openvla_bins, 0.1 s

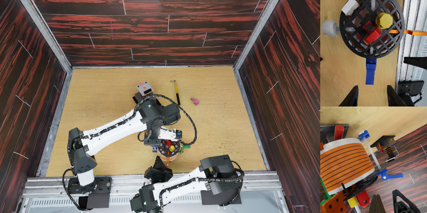R -9 229 773, -4 -56 83, -87 -39 -30, 0. L -29 146 764, -1 52 85, -4 85 -52, 43. Camera 936, 1 -50 -86

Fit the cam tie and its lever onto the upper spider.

128 128 128 128 128 128 0 128 129 130 128 129 130 120
